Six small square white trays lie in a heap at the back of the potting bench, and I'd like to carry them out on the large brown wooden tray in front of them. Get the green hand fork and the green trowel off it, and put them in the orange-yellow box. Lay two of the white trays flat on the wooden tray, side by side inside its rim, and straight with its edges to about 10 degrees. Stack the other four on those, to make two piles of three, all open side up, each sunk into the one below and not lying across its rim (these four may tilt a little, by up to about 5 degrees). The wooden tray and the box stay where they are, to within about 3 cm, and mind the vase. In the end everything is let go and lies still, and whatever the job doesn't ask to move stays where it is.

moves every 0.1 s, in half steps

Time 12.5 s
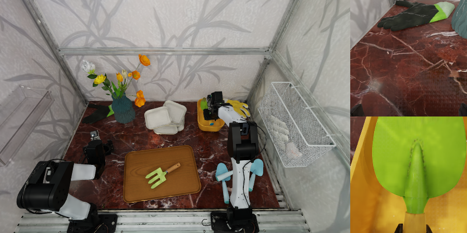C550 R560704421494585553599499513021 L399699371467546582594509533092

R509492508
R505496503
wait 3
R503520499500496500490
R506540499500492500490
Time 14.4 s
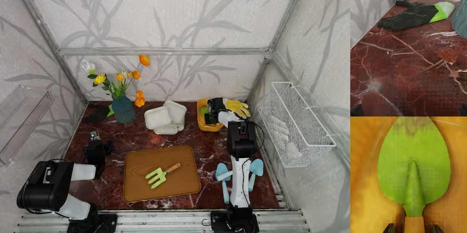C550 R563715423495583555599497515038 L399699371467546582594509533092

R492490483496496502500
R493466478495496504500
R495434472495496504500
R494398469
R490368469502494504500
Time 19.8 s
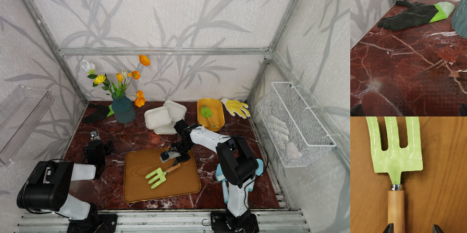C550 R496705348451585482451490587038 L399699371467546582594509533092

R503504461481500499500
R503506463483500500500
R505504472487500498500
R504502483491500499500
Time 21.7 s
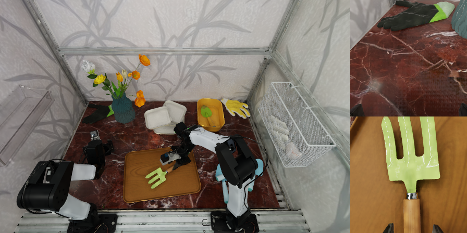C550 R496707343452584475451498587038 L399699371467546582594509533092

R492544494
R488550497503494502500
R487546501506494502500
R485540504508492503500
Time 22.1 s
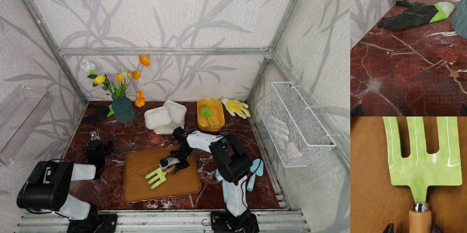C550 R495715341454584471449501586038 L399699371467546582594509533092

R489524509508494503500
R493514510508496503500
R499508509508498503462
R500508507506498502462
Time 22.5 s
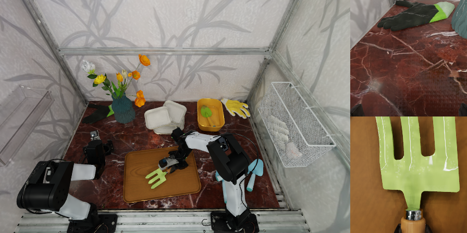C550 R493716341453583472448499585021 L399699371467546582594509533092

R502508504504498501480
R502506504504498501480
R502506504504498501480
R502482504 L516496498498506503500
R502456504 L531492497494514505500
R510428514504502501490 L548488494489522512500
R515402527506506502490 L563480492487530515500
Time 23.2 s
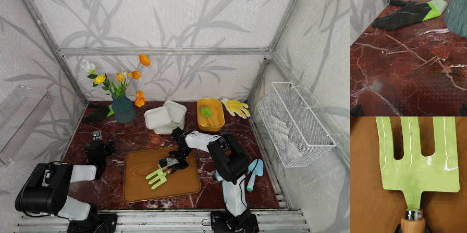C550 R494714340454583470448502585021 L404699370471547583596512527092

R515394535509508504490 L561482493487530515500
R532406546512522503490 L569484491483534518500
R544426552508536503490 L578482492479538520500
R555442562506546502490 L591476491478542521500
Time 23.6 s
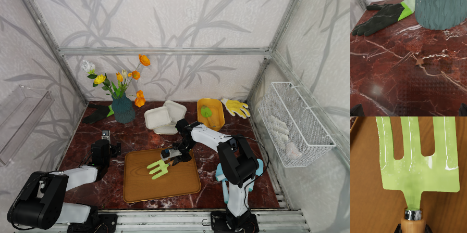C550 R498702347450583477458499591021 L415696369481552584597521509092

R559452569504552501490 L593474491480544523500
R544464552506540499490 L566486489482532519500
R543466554507540500490 L563490490480532518500
R546464560510542500490 L570486490479532520500
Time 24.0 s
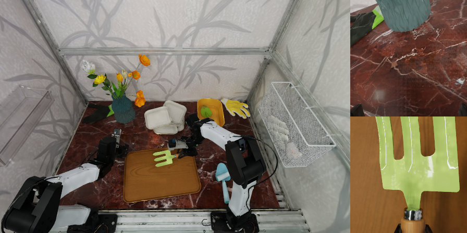C550 R507699355446583486479503598021 L426694367492558581595529489092

R540464554512536501490 L562480494484528516500
R549462567513540499490 L570474497486532517500
R554460573513544499490 L568476496482534519500
R543464561513536499490 L554480496486528517500
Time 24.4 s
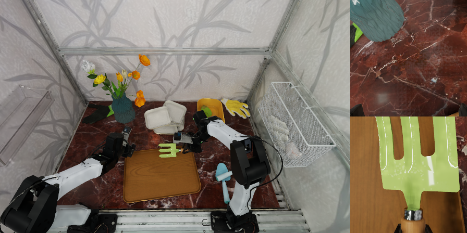C550 R514698361445583495499505600021 L438689368500562578590534472092

R549460570516540498490 L562480498483532518500
R551454578518544498490 L562490498479536520500
R540456569518536498490 L552496499482530516500
R551454578518542498490 L557488502483534518490
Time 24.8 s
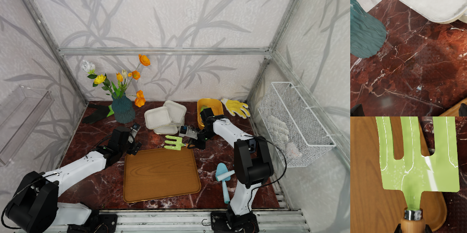C550 R521697367446584503515507599021 L445686369506567574583538459092

R555452586519546496490 L562488501479536520490
R545452576521536497490 L552490502483530518494
R551452585521542497490 L556484507483534518487
R556452589521546497490 L553488504479538520487
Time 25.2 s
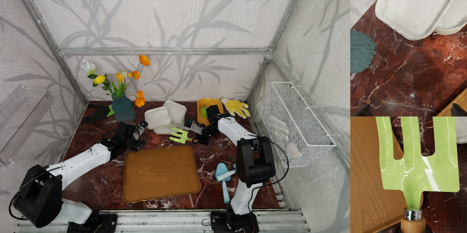C550 R529696374449585514536507593021 L454683371512573567572541443074

R546456578519538496490 L543490505482532516493
R555458586521542495490 L550486508480536518487
R559462591519546494490 L552488506476540520487
R550466580518538495490 L544490506482534516492
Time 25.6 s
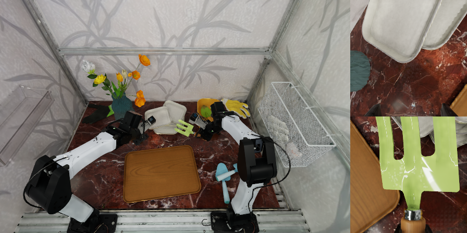C550 R536693381453585524553505585021 L461679375516578560559541430058

R558472585518544495490 L550488508480536518486
R565478590516548494490 L554486506476540520487
R554478580516540494490 L549488507480534515493
R560474589518544495490 L548496508479536517487
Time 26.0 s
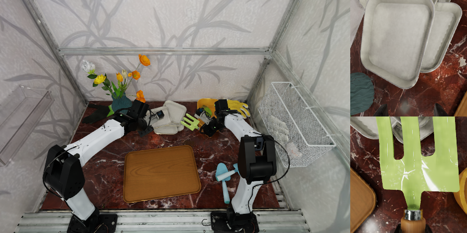C550 R542694387459586531566505575021 L468675380519582554546541421045

R566474596518548495490 L543508500474540521487
R555472583518540495490 L536508500479532517493
R565474590517544492490 L538526501481528514495
R569474591517548492490 L534544499481524514495
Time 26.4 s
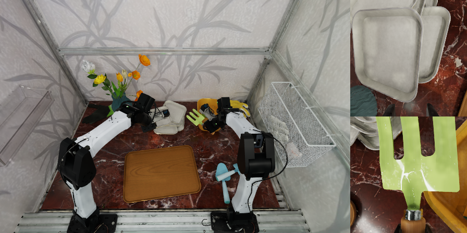C550 R550695395466586538580505560021 L474675383520588544531537412030

R559472584517540492490 L531536504486518510500
R568474588519546494490 L528544505489512505500
R575474592517550492490 L519548501491508503500
R563470582520542492490 L517534500494506501500
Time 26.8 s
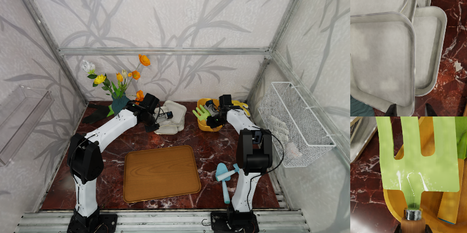C550 R557696402475587543590505543021 L477681386518590540526534410028

R570472586518546491490 L514526500496506499500
R571474584518550491490 L512516496497506498500
R564472580518542491490 L511512495497506498500
R560484572518538491490 L510514492496504499500
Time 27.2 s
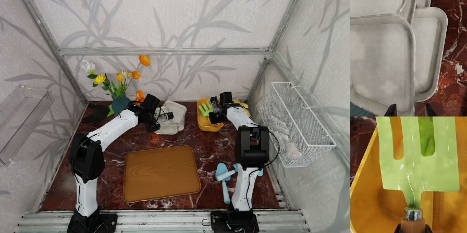C550 R563698408485588546596503526021 L477682386519590540525535410028

R554490563518532491490 L509514494
R550490565520528492490 L507514493
R545484562520524492490 L507512493
R541478557523518491490 L507512493
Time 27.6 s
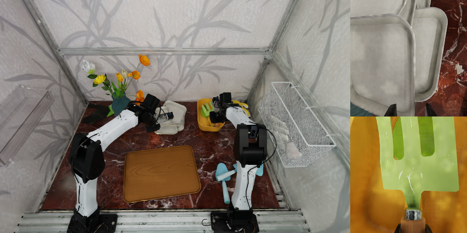C550 R566701411489588547599503517021 L477682386519590540525535410028

R537484549520514492490 L507514493
R534490545518510491490 L507514493
R532496541516510491490 L507512493
R532496539516508491490 L507514493
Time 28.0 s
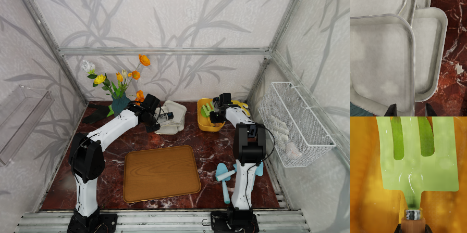C550 R566704413490588547599503515021 L477682386519590540525535410028

R531490540518508491490 L507514493
R531482540518508491490 L507514493
R530478537518508491490 L507514493
R530478535516508491490 L507512493
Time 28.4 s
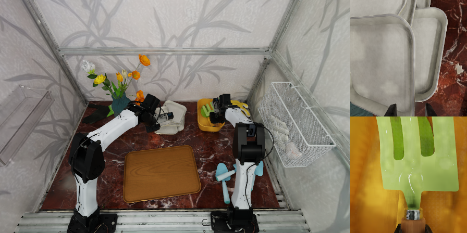C550 R567706414490587548599503515021 L477682386519590539525534409028

R528476534516508491490 L507512493
R528474534518508491490 L506512495
R528472534518508491490 L506510495
R528470534518508491490 L503508495
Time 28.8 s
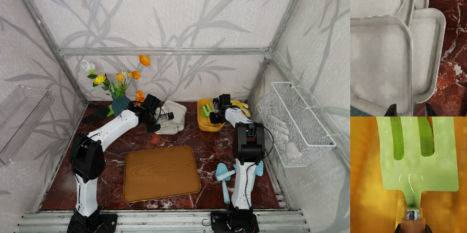C550 R567706414491587548599503515021 L478682386519590539525534409028

R527472531517506492490 L503508495
R527472531516506491490 L503508495
R527472531516506491490 L503508495
R527472531517506492490 L503508495
R527472531516506491490 L503508495
R527472531516506491490 L502506497
R526472532516506491490 L499504497
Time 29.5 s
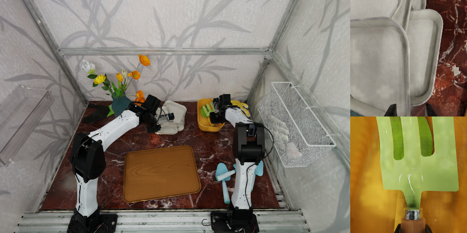C550 R567706414491587548599503514021 L479683386520590538524533409028

R525472531517506492490
R526472532517506492490
R526472532516506491490
R525472531517506492490
R525472531517506492490
R526472532517506492490
R525472531516506491490
R526472532517506492490
R526470532517506492490
R526472532516506491490
R525472531517506492490
R525470531517506492490
R520478524512504493490
R507492507504502498490
R500500500500500500490
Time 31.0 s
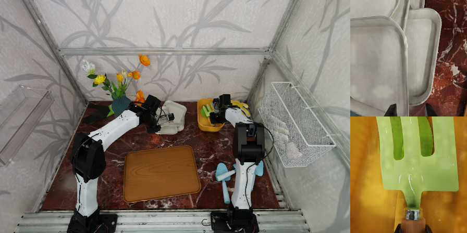C550 R567706414491588547599503514021 L478684385519591537524533408028

hold
R507496507
R510494510504502498490
R512494511505502496490
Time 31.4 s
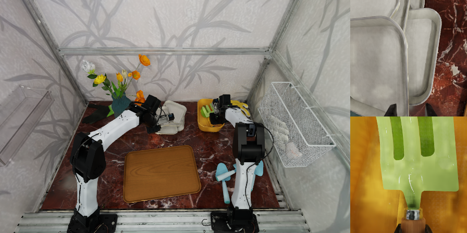C550 R566707413489588546599504515021 L478684385519591537524533408028

R512494511505502496490
R511494512505502496490
R511494512507502497490
R511494512507502497490
R511492512507502497490
R509492511507502497490
R509492511507502497490
R509492511507502497490
R509492511507502497490
R509492511507502497490
R509492511507502497490
R507492512505502496490
R505492511505502496490
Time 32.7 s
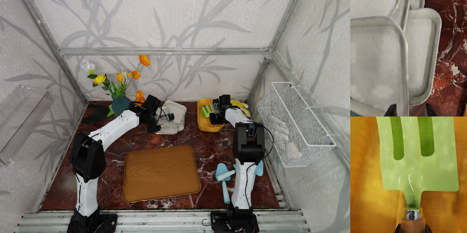C550 R566707413489588546599504515021 L478684385519591537524533408028

R507490512505502496490
R508490510505502496490
R509490511505502496490
R508490510505502496490
R508490510505502496490
R508490510505502496490
R508492510505502496490
R508490510505502496490
R506490509505502496490
R496480519504508498490 L504512512504500501500
R486468527503512499490 L506522523508500503500
R483476532500516500490 L509534530508500503500
R479488531500514500490 L511542537506500502500
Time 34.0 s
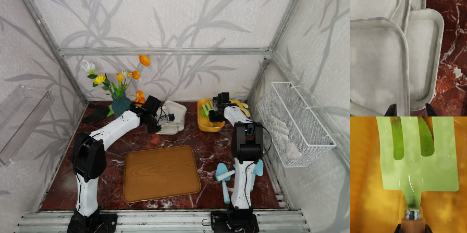C550 R565705416491588547599505510021 L479686387520590538523534409028

R483514518498510499490 L507538529
R495532507497508498490 L505528521
R504522505499506497490 L503512514
R505508506502504497490 L503504514
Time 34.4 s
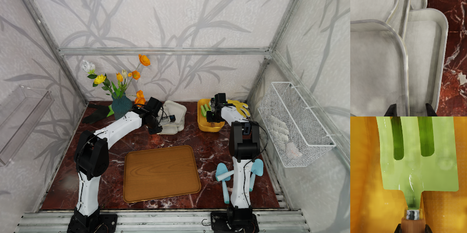C550 R563708416491589545600506508021 L480689388520590538523534409028

R504500508504504498518 L501506513504500501472
R504498508504504498518 L500506510503500502472
R503498507504502498516 L500508510503500502489
R504500505 L502506508
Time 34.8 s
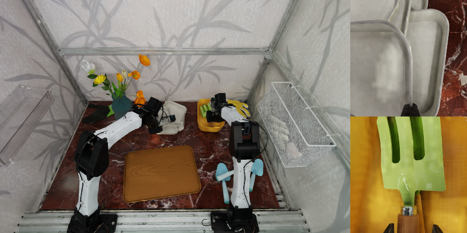C550 R563708417491588546600506507037 L480689388520590539522534409003

R503502502 L500506510
R503500502 L500506510
R504478498 L498484506
R505454493 L498460503
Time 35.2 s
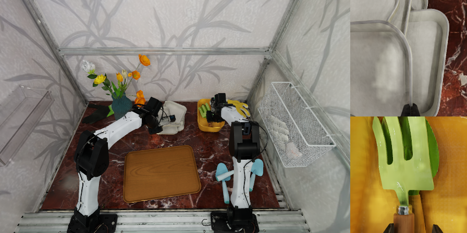C550 R563708417491588546600506507037 L480689388519590538522534409003

R506422487 L494432474
R506388485 L490408447
R506368487505502496500 L487424423507500505498
R507362486508502496500 L489442410508500503498
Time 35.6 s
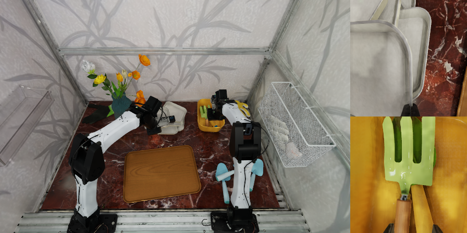C550 R563700416491589544600506507038 L479682380518591537519533408003

R508374481508502496500 L489470410508500503498
R509410480 L489486444506496502498
R506432477502506504500 L491492453510494500498
R505440479501512513500 L495490453514494497498
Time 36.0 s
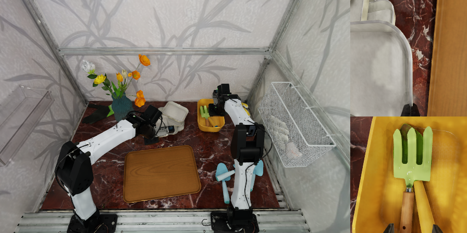C550 R563691414491589544600507506038 L477684366516593534516531406003

R500436478504516519500 L493490435514494497498
R498436484506514516500 L502474458515494496498
R485438487508516520500 L501472462516494494498
R468450483505518525500 L495480461516492494498
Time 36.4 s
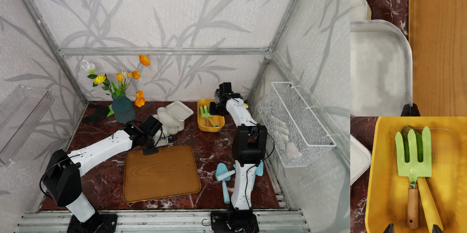C550 R562688412488588545599515498038 L476686355515593534513533406003

R455462481504520529500 L486494439514494497498
R463464487506516523500 L493486457512494496498
R442464492508514524495 L494484459513494495498
R426460495509516526495 L489486459515492496498
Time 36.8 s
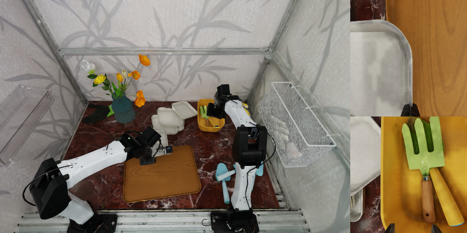C550 R556690408482588544596525489035 L474688344514593535511534406003

R411462492510518528500 L478496439513492499498
R428460495510514524500 L488488458511494498498
R438460499512516525500 L483488462512492496498
R444460503512520528500 L473494458511492498498
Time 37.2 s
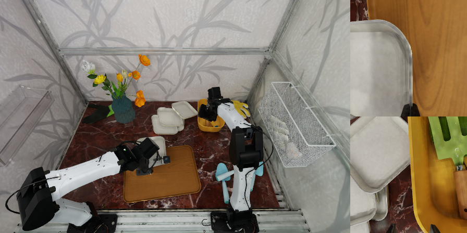C550 R544691406476586544592535482033 L472689333514592536510535407003

R438462502511522530500 L461502440509492501498
R451460505511518522500 L473494458510494500498
R446462509512516525494 L473500462510492500498
R448466513512520528494 L468512459509492501498
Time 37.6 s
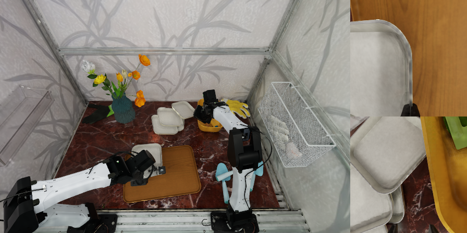C550 R536693405471584547585545473029 L467692323513592537508536407003

R448472513511520530500 L464522449508494503498
R448482520510516524500 L472526459507492500498
R452484528513510516500 L481528478509490497498
R460490531512506511500 L487528491509488497498
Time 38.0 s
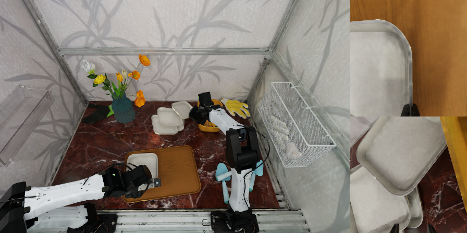C550 R529694406467580550579553468028 L463698315511593536505536407003

R468506529508504506500 L497520498511490495498
R478512521505502503500 L506502509513490492498
R484510523506502502500 L511498512512490489498
R489500524507502500500 L510498514511490491498
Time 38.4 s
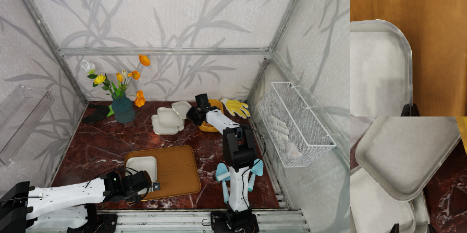C550 R525698408465579550577555467028 L461703312510593536506536407003

R488498525510502500500 L508502513510492492498
R488500525508502498500 L507502512511494495498
R488500525508500498500 L507504512511494495498
R488498525507500500500 L507506512511494495498
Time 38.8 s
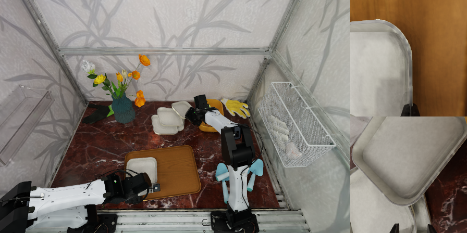C550 R524700409464579550577555467028 L461705312511592537506536407003

R490494525508500498500 L505504513511492495498
R491488523508500498500 L505498513509492497498
R492482519508500498500 L507494514509492497498
R493480517508502498500 L505492513509494497498
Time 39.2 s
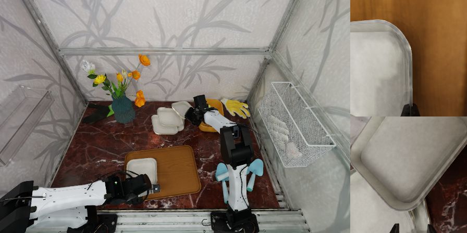C550 R523701410464579550577555467028 L462706311511592537507537407003

R494482515508502498500 L504492515509494497498
R494484515508502498500 L504490515509494497498
R496484517508500498500 L503492514508494498498
R497484515508500498500 L503492514508494498498
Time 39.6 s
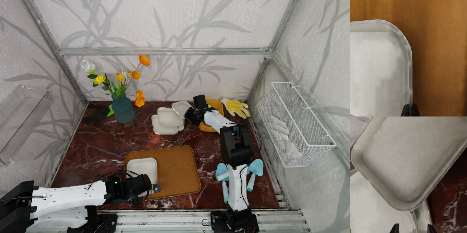C550 R523701410464578551576556468028 L462706312512592537507537407003

R497484515508500498500 L503492514508494498498
R497484515508500498500 L503492514508494498498
R497486515507502497500 L503490514508494498498
R498486513507502497500 L503492514508494498498
R498486513507500497500 L504492512507494497498
R498486513507500497500 L505492511507496497498
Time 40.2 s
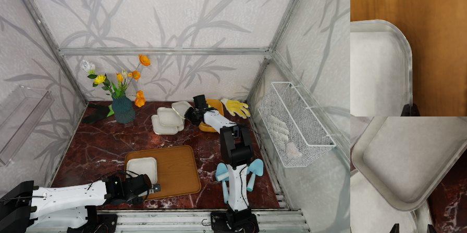C550 R523701410464578551576556468028 L462706312511592539508538408003

R498486513507500497500 L505492511507496497498
R498486513507500497500 L503492509507496497498
R498486513507500497500 L503492509506496499498
R498488513507500497500 L503494509504496498498
R499492509 L503494509504496498498
R498498506 L503494509504496498498
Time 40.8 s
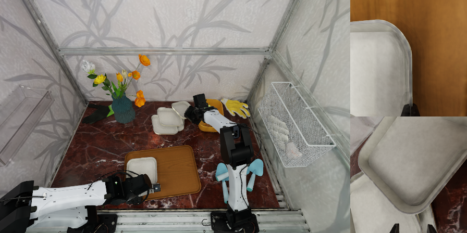C550 R523699412464577553576556469028 L462706312511591539508538408003

L504494508504496498498
L504494508504496498498
L504494508504498498498
L503492509504498498498
L504492508506498499498
L503492507
L503494507
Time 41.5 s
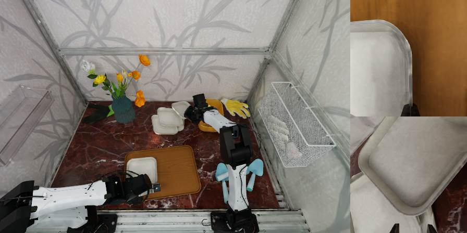C550 R522700412465577553577556469028 L462706312511591539508538408003

L502494508
L503494507
L503494507
L502508508504496498498
L500524507
L500536507502496497498
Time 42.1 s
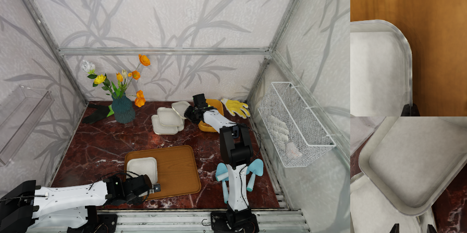C550 R522699412465577553577556470028 L461708312511591539508538408003

L498540506
L506522509502498494498
L509508508502498494498
L502508504499498497514
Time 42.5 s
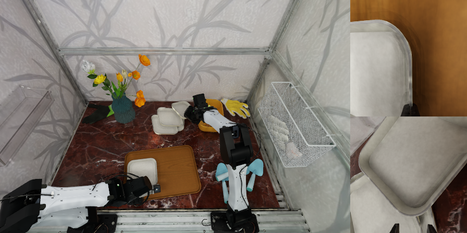C550 R522699412465577553577556470028 L462711313512591541510540409004

L500508500498500499512
L500506500498500499509
L498504499
L498504499
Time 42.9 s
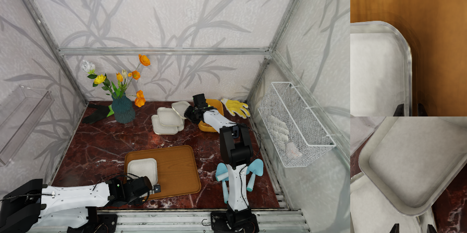C550 R522699412465577553577556470028 L462712313513590541510540409014

L498504499
R504496498497508501500 L496488492
R509490497494516501500 L493470486
R515482496489530502500 L490442476
R522476493482542502500 L490416472
R520482489484534502500 L490432479
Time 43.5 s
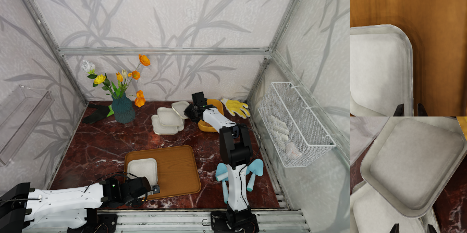C550 R523696413471578555573556460028 L463703310516590541510539409014

R522488486482536502500 L480436479499494504500
R526498479477540501500 L471436478498494511500
R524496482480538501500 L476436479497496508500
R525496485480542501500 L480436486499494504500
